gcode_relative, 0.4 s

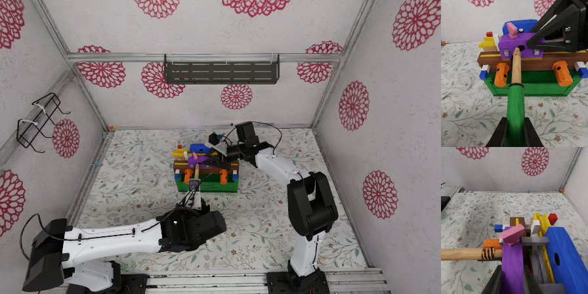R 378 1 214, 5 93 -36, 100 -4 3, 22. L 228 37 204, 90 2 -44, -2 -100 -9, 20. Camera -117 -51 881, 64 0 -77, -1 -100 -1

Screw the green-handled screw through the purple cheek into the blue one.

T1 G91 G1 X0.0 Y0.0 Z0.0 A0.0 B0.0 C0.0 S0.0
T2 G91 G1 X-0.2 Y-1.2 Z-0.1 A-0.3 B-0.1 C0.0 S0.0
